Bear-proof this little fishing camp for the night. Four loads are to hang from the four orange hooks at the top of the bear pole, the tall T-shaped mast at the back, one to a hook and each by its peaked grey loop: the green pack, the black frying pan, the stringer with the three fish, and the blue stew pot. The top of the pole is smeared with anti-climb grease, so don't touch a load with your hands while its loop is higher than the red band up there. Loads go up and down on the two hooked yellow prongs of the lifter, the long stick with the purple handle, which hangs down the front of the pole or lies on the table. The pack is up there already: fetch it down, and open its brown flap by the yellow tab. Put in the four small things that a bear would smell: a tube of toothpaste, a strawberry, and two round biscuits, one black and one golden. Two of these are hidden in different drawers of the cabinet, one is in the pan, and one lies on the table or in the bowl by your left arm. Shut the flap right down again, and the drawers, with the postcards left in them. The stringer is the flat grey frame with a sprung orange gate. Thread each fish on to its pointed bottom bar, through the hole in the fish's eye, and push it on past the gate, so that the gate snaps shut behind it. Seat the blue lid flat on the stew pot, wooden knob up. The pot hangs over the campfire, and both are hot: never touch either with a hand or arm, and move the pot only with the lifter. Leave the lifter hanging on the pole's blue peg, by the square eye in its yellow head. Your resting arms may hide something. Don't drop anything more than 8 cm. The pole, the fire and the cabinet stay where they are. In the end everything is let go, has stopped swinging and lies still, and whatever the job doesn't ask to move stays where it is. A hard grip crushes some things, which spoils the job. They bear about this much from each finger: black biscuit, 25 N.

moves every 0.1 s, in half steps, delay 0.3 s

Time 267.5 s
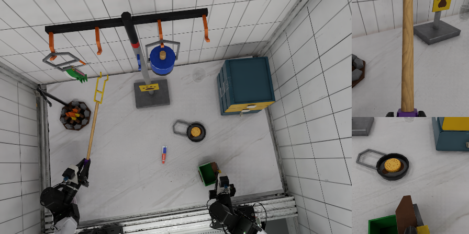C579 R545755240490547587599500511000 L406759253536527589593499463020

R482480493
R462460488
R469422513505500507514
R490388543511506515508
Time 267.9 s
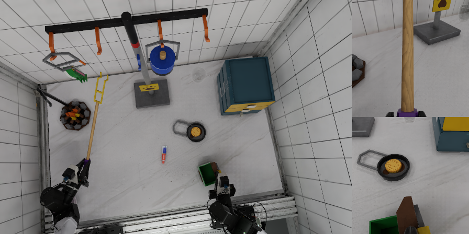C579 R545755240490547587599500512000 L406759253536527589593499463020

R516376574516506517508
R510370583517492514500
R501394582516482506510
R490416578513472501508
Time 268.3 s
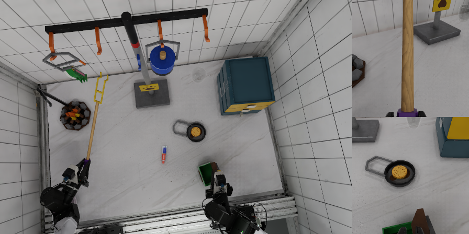C579 R542746243490547588600502510009 L406759253536527589593499463020

R486430574513468499505
R477442549511472500500
R487446551512474502509
R499452559512476502509
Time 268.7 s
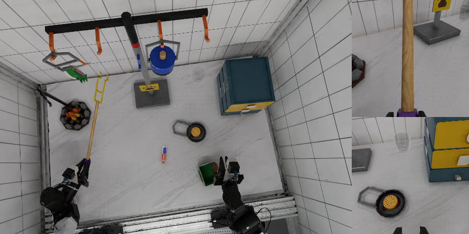C579 R548733257492542590600505507018 L406759253536527589593499463020

R522456576512480502505
R505456557512480502500
R502466551512478503509
R511470552512480503509
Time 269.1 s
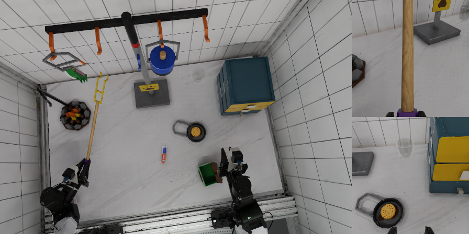C579 R552731266487543590599504512027 L406759253536527589593499463020

R535472566512486503505
R520472552512486503500
R518476547514486503511
R527478547516488502511
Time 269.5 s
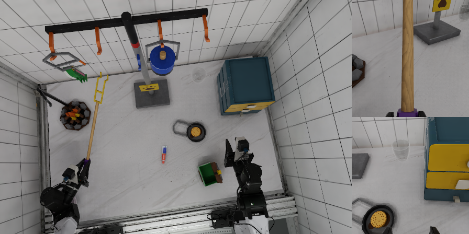C579 R557733274484544588599505515035 L406759253536527589593499463020

R544490557513494501506
R532490545511494500500
R532484545514496498510
R535476546518500497510
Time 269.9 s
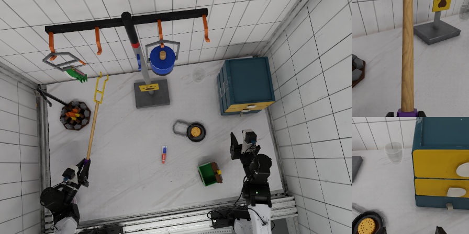C579 R564736281482544588598507517046 L406759253536527589593499463020

R545480548517504495505
R541484545515504496500
R526476535515500496500
R521468533517500495500
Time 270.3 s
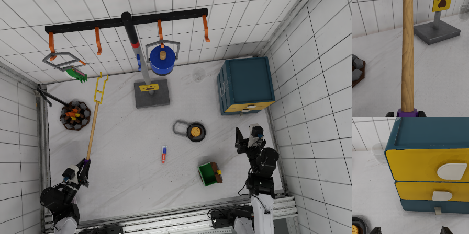C579 R572740287484543589599506514055 L406759253536527589593499463020

R516466532515500496500
R518468531515502496500
R517470530514502496500
R516468528514502496500
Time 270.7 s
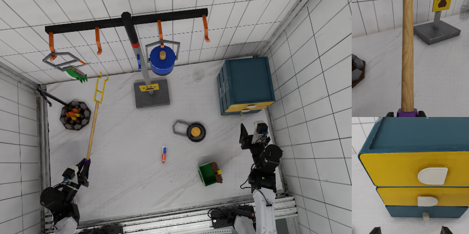C579 R577741290488540591599504511055 L406759253536527589593499463020

R516468528512504497500
R518470527512504497500
R519472529512504497500
R517472523510504498500
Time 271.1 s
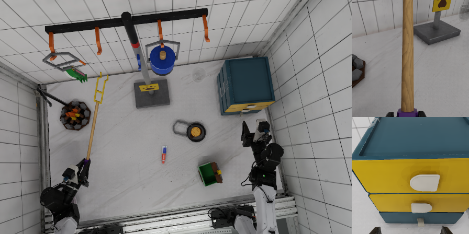C579 R579741293490538592599503510055 L406759253536527589593499463020

R511472519510502498500
R507472517508502499500
R506472515508502499500
R506474515508502499500
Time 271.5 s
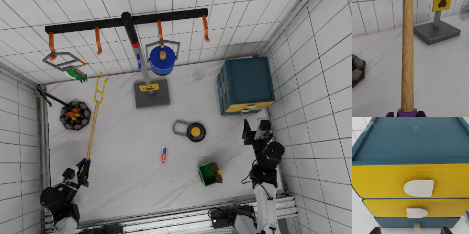C579 R581741295491536593600503509055 L406759253536527589593499463020

R506474515508502499500
R505480511
R503488507
R502496504
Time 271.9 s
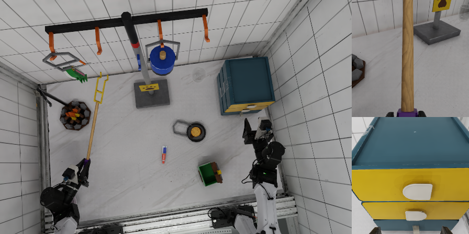C579 R581739296491535593600502509055 L406759253536527589593499463020

hold
hold
hold
hold
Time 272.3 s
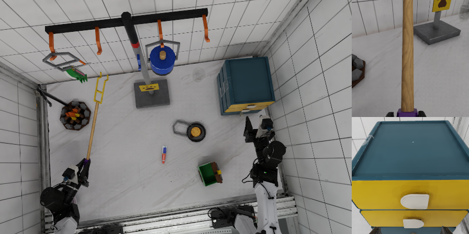C579 R581737297492532594600501508055 L406759253536527589593499463020

R501514522
R501522539
R500524541
R498518536500498500500
R495504533
R490500533
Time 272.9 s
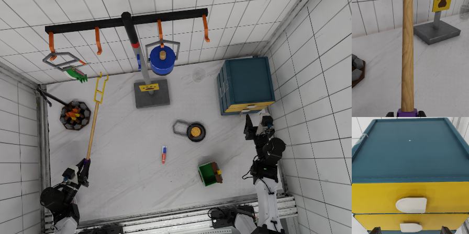C579 R583740300492534594600502507055 L406759253536527589593499463020

R488504529
R489506520
R490504517502498499494
R490502517502498499494
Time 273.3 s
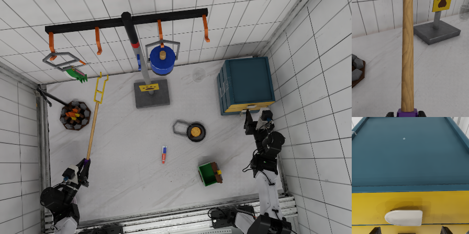C579 R584742306493534594600502507055 L406759253536527589593499463020

R488502518
R486504519
R487504516
R490506511
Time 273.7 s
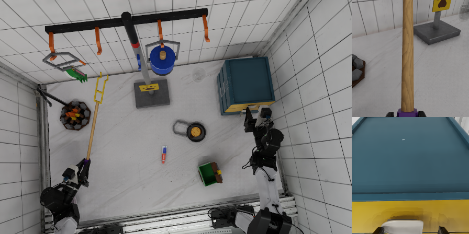C579 R584743308493533594600502507050 L406759253536527589593499463020

R492506506
R492502501
R492502501
R490502502500498500493
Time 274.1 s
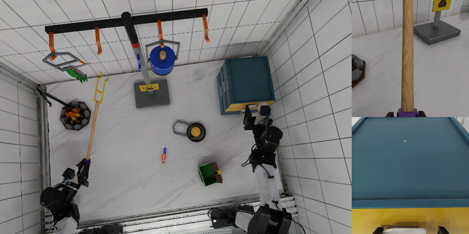C579 R583744310492533594600501508050 L406759253536527589593499463020

R492502501500498500493
R494502502500498500486
R500504500500500500486
R502502499500500500486
R502502499498500501486
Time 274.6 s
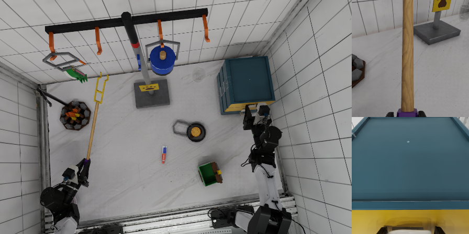C579 R582743310491533594600501509041 L406759253536527589593499463020

R502502499500500500493
R503502501500500500493
R502502499500500500493
hold
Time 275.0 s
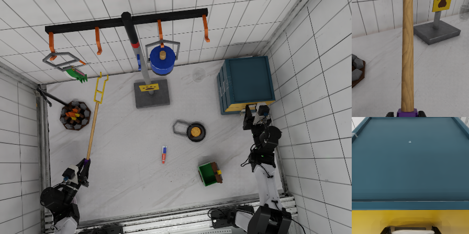C579 R582743311491533594600502509037 L406759253536527589593499463020

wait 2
R500502485
R499502468500498500490
R498504451
R499504437497496499490
R499504426
R499504422
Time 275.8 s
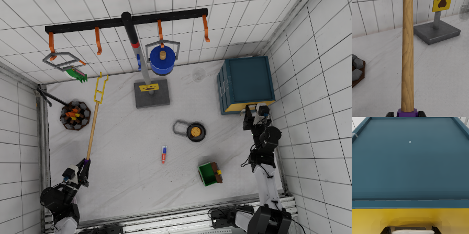C579 R582743309491532594600501509037 L406759253536527589593499463020

R499506416496496500490
R498506414496494500490
R498504414496494500490
R495506413496494500490
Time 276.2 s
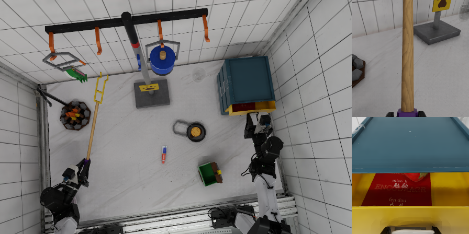C579 R583743300491532594600501509037 L406759253536527589593499463020

R493506438496494500490
R493506442496494502490
R492506447496494502490
R490506441496494502490
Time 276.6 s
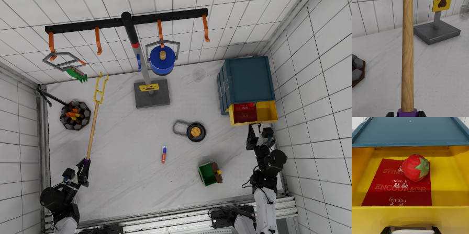C579 R584743288491532594600501509037 L406759253536527589593499463020

R489506455496494502490
R491504463
R492504466498496501490
R494504466
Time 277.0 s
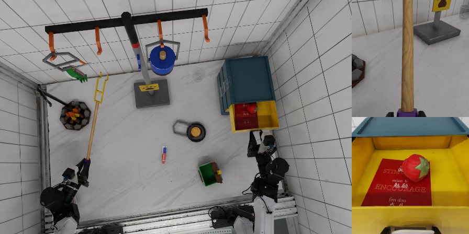C579 R584743282491532594600501509037 L406759253536527589593499463020

R494504466498500501490
R497502468
R497502468
R500502470500502500490
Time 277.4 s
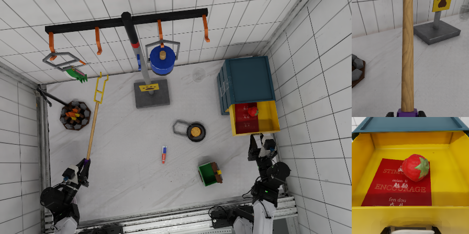C579 R585743278491532594600501509037 L406759253536527589593499463020

R500502474
R498502481
R501500487
R500500489
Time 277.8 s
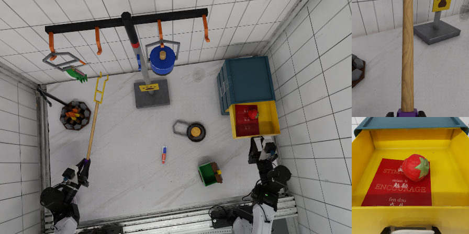C579 R585743275491532594600501509037 L406759253536527589593499463020

R500500489
R500500489
R500500489
R501500493
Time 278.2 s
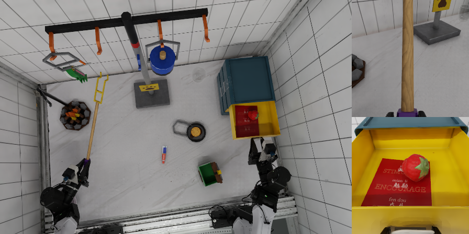C579 R585743275491532594600501509037 L406759253536527589593499463020

hold
hold
hold
R500500500500500500519
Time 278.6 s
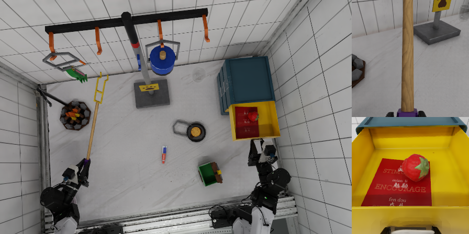C579 R585743273491532594600501509037 L406759253536527589593499463020

R500500500500500500519
R500498500500500500514
hold
R496502502
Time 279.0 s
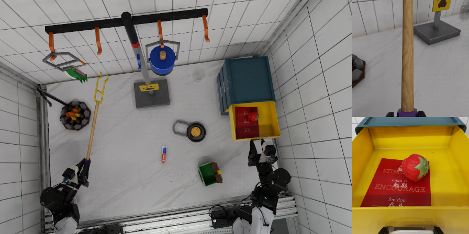C579 R585743273492532594600501508048 L406759253536527589593499463020

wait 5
R502476488
R504452474
R514450437481510506500
R523460407464518511500
R513470403437520510500
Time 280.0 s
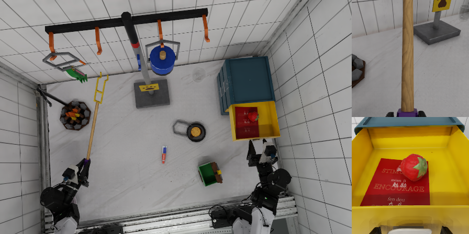C579 R585742272492533594600502507055 L406759253536527589593499463020

R495484413413516511500
R483486477410508508500
R482502529411504510500
R484528568421504508505
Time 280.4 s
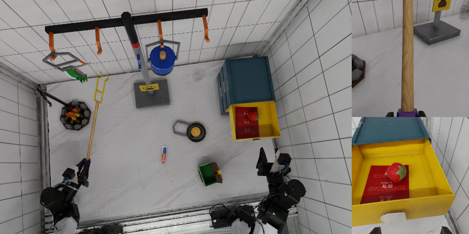C579 R591727263504541591600502495055 L406759253536527589593499463020

R490532583433508505505
R489528575451512502500
R488514573465514500500
R488518564471514499500
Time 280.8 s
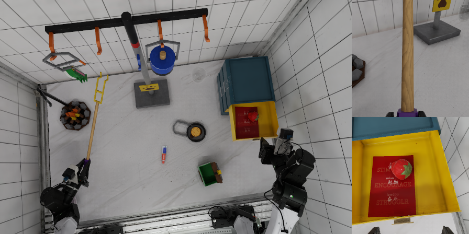C579 R589721274501572569600504496058 L406759253536527589593499463020

R489522561476514499500
R490528559478514499500
R490528559478514499500
R493522534483510501500
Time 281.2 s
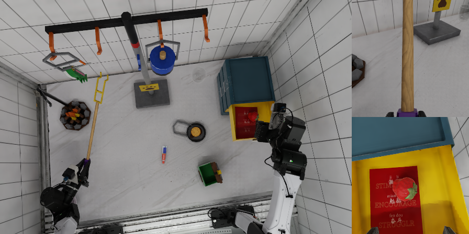C579 R586723290503582557600502491060 L406759253536527589593499463020

R495516509487508501500
R498512486489504500500
R496506486493502499500
R495502489
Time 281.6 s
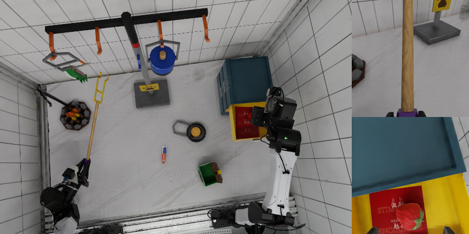C579 R585726301506586551599502486060 L406759253536527589593499463020

R496502491
R494502492
R496500495
R497498497
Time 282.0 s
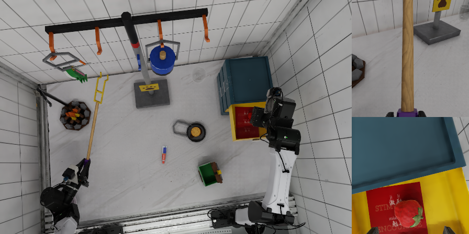C579 R585727300507587549599501484060 L406759253536527589593499463020

hold
hold
hold
hold
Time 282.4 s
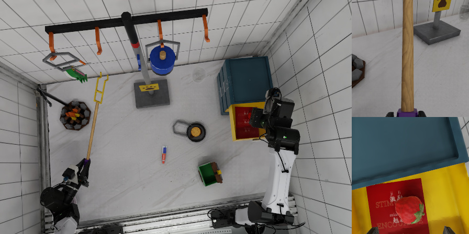C579 R585728299507588547599501484060 L406759253536527589593499463020

hold
R499528503
R497554503
R497570503
R498562510
R500542515508500499500
R500528515511502500500
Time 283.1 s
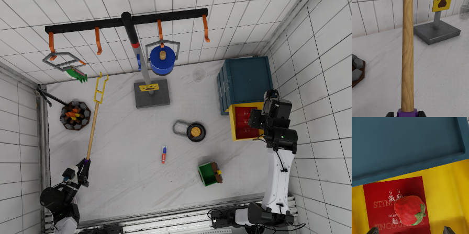C579 R584733298507589545599500485060 L406759253536527589593499463020

R501520513511502500500
R502518510510502498500
R501516508508500499500
R500516504506500499500
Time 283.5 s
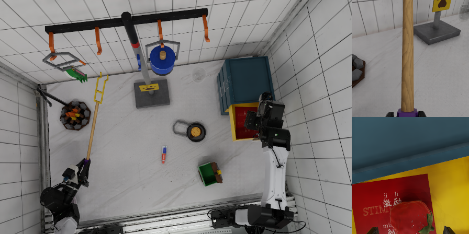C579 R584742298506590544599501485060 L406759253536527589593499463020

R502514504
R501516502
R500516500
R500510500
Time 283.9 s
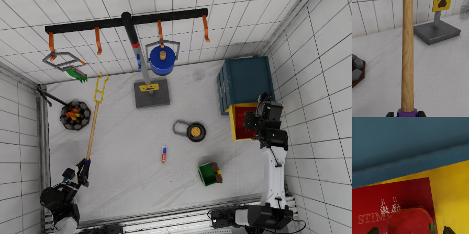C579 R584745299507589545599501484060 L406759253536527589593499463020

R500504500
hold
hold
hold
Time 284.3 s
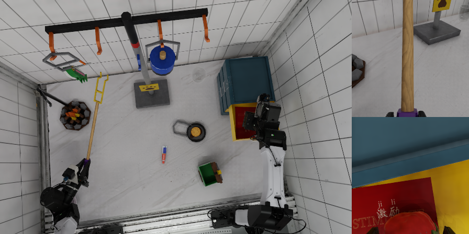C579 R584748299507589546599501484060 L406759253536527589593499463020

hold
hold
hold
hold
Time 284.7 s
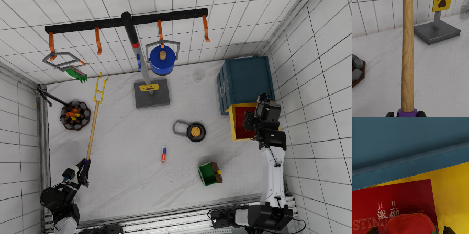C579 R584747299507588546599501484060 L406759253536527589593499463020

hold
hold
hold
R500500500500500500495
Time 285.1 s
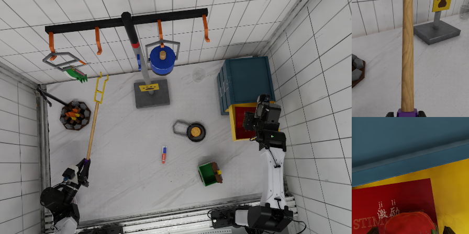C579 R584747299507588547599501484060 L406759253536527589593499463020

R502502499500500500495
R502500499500500500495
R500500500500500500495
R500498500500500500495
R502498499500500500495
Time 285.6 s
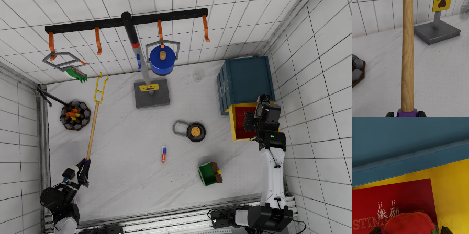C579 R584748299507588547599501484055 L406759253536527589593499463020

R502498499500500500495
R500498500500500500495
R500498500500500500495
R502498499500500500495
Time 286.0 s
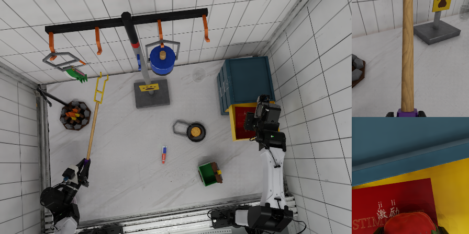C579 R584748299507588547599501484048 L406759253536527589593499463020

R502500499500500500495
R502498499500500500495
R500498500500500500495
R500498500500500500508
